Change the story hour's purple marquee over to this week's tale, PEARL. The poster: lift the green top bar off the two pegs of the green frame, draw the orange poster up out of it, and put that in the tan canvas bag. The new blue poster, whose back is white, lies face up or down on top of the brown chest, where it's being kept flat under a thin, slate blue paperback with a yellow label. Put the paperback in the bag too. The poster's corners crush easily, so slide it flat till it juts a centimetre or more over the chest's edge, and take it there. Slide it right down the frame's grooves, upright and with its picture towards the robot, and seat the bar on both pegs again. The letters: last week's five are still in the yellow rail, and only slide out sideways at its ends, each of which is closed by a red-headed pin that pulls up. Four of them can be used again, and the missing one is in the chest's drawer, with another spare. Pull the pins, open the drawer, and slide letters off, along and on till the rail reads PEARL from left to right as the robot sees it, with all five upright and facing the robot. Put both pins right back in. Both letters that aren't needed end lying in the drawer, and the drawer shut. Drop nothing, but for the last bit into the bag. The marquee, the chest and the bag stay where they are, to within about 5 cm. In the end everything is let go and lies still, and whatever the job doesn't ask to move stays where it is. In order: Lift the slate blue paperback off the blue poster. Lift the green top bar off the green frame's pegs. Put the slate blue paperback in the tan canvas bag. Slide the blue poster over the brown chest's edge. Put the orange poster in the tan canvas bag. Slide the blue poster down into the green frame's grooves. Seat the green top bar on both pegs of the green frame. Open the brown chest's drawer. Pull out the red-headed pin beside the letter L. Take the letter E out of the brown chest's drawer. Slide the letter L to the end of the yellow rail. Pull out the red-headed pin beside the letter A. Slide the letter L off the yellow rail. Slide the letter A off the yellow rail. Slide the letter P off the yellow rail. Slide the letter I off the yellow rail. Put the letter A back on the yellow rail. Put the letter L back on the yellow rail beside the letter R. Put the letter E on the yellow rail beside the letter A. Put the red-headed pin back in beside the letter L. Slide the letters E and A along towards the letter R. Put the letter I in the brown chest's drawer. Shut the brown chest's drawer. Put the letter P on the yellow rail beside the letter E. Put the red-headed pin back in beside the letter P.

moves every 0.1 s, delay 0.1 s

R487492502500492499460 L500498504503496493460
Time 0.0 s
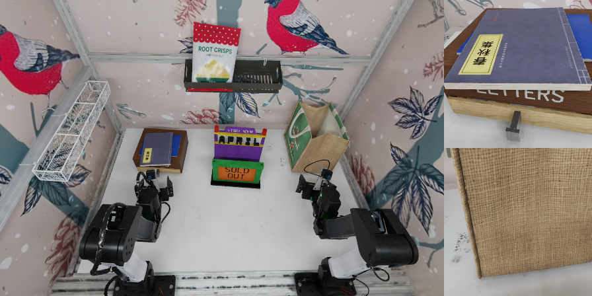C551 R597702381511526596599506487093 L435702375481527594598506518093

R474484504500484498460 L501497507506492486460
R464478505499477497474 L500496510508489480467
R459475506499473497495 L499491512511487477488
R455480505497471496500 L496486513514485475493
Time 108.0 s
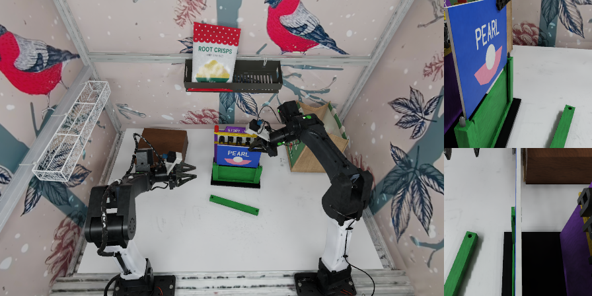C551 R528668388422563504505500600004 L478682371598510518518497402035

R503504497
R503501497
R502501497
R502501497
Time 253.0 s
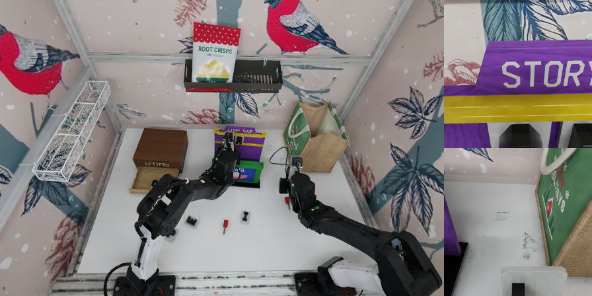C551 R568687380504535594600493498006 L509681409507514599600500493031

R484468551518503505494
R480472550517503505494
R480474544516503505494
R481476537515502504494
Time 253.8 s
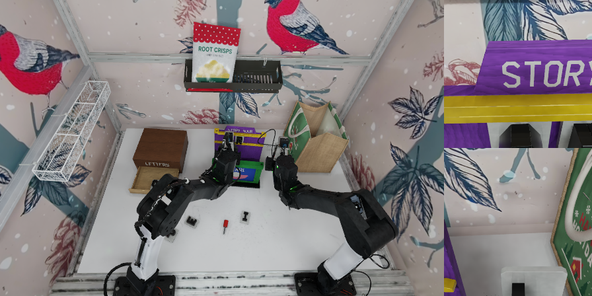C551 R558681402507519598600497493006 L509681409507514599600500493031

R486492510505501502494
R487495508504500502494
R486495508504500502494
R486496508504500502494
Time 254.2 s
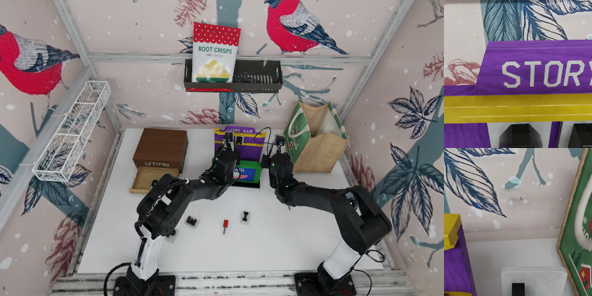C551 R555680404507518598600498493006 L509681409507514599600500493031

R486497508503500501494
R488496507503500501494
R491495506503500502494
R494496505503500502494
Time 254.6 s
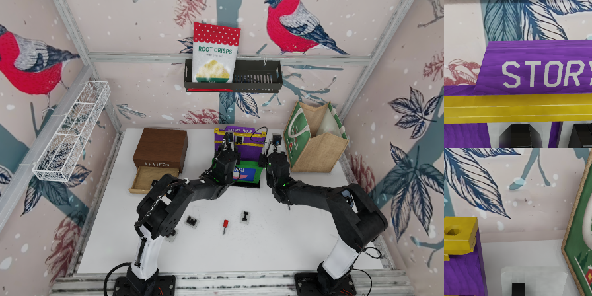C551 R552680405507517598600498493006 L509681409507514599600500493031

R495497504503500502494
R495496504504500502494
R495496504504500502494
R495495504503500502494
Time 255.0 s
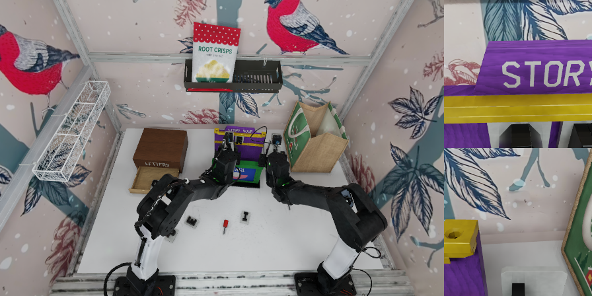C551 R552680405508517598600498492006 L509681409507514599600500493031

R495494503503500502494
R495494503503500502494
R495495503503499502494
R496495503503499502494
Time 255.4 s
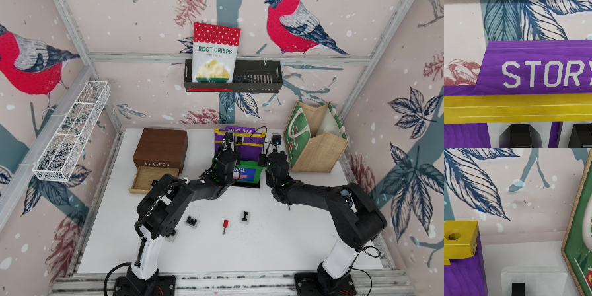C551 R552680405508517598600498492006 L509681409507514599600500493031

R496496503503499502494
R497497502
R497498501
R498498500
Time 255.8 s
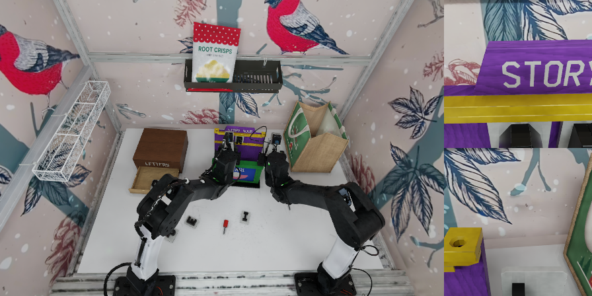C551 R551679406508515599600499492006 L509681409507514599600500493031

R499499500
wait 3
R498502501 L497495488501501499500
R496502503 L494490476502501498500
R495502504 L489492463498498497500
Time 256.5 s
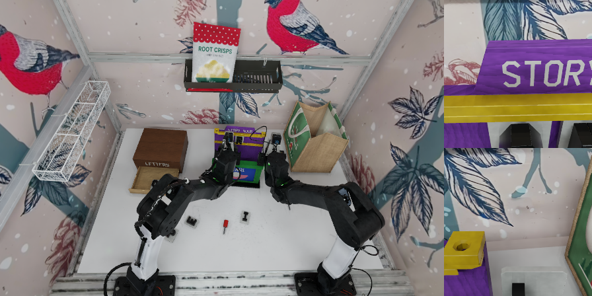C551 R551678406507514599600500492006 L509682409507515599600501493031

R494502503 L487487454495496495500
R495502502 L487486460494494494500
R496502501 L483490469490491492509
R496503501499501499494 L479497476486487490509
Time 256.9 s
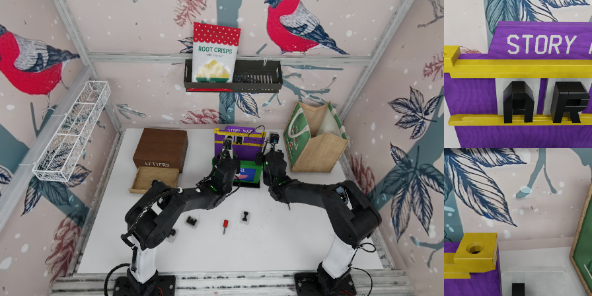C551 R549679407507514599600500493006 L509679397507518598600496493032

R496502501 L475506476482486490506
R497502501 L475507474480485490500
R499503501 L475505473480485489500
R501502500 L475505472480485489500
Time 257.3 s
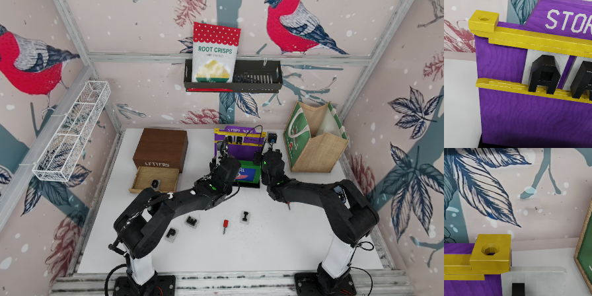C551 R547679407506514599600500494006 L504681391499534594599487506039

R501502500 L472507470479485489500
R502502499 L470509468478484490500
R502502499 L470510466477484490500
R502502499 L470511465477484489500
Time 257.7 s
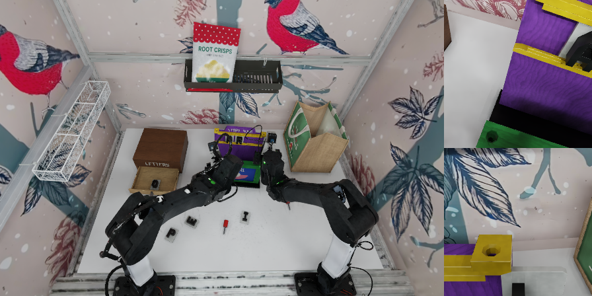C551 R547679407506514599600500494006 L499683384492551585595478522039

R502502500 L470513463476484489500
R501502500 L470513461476484489500
L469513462476483488500
L469512461476483488500
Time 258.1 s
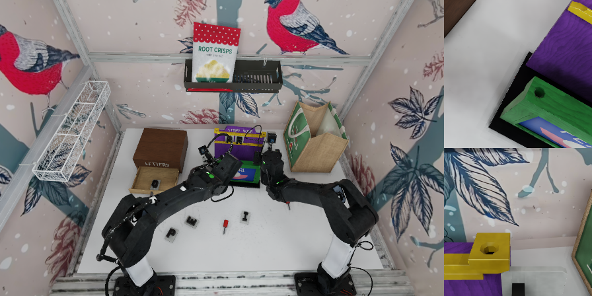C551 R547679407507514599600499493006 L494687376488569571588474540039

L470512461476484488500
L472512461476484488500
L473514459476484488500
L473516458475484489500
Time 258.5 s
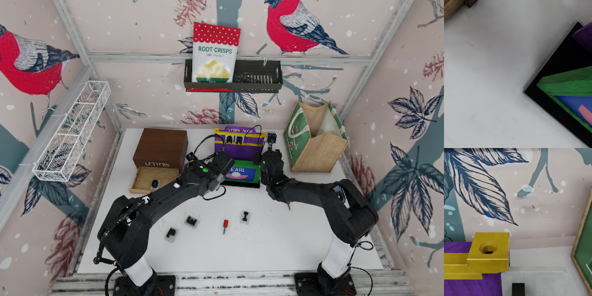C551 R548679407508515599600499492006 L487692368488585552577475559039

L473517457475485489500
L473519456475485489500
L473521455475485489500
L474521453474486489500
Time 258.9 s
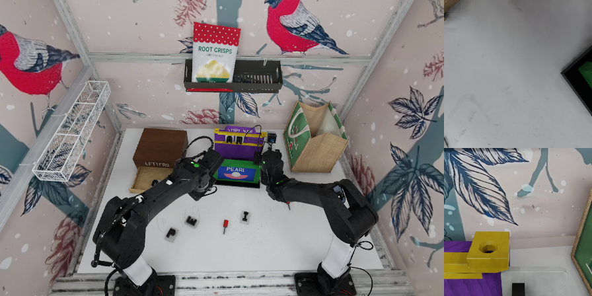C551 R547679407508515599600499492006 L481697360494594532563479574039

L477520455475486489500
L480517457477488490500
L484512462481490492500
L486510466483492494500
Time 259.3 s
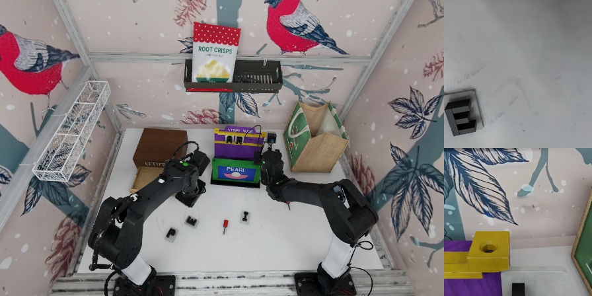C551 R547679407508515599600499492006 L475703352502599512550488586039

L488507469485493495500
L488507471486494496500
L488507471487495497500
L488507472488496498500
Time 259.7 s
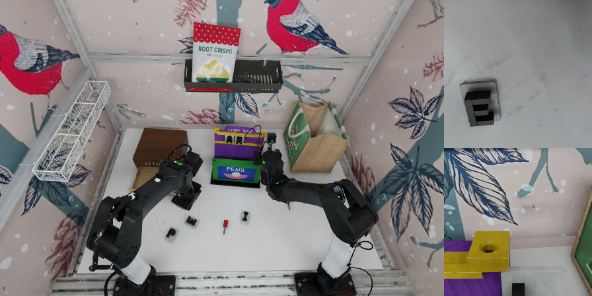C551 R547679407508515599600499492006 L474706348509600503544493589039

L488506473488496499500
L489505475489497499500
L491503477491498500500
L491503478492498501500
